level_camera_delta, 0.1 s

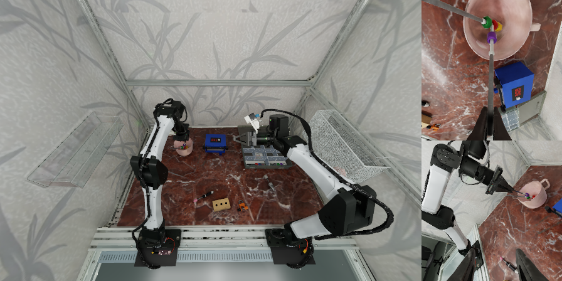R 115 481 404, -96 23 18, 29 71 64, 43. L -142 594 501, 22 95 22, 23 -27 94, 5. Camera 798, -1 77 63, 100 1 0

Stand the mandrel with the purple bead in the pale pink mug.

R500500500500500500501 L505518496496501495495
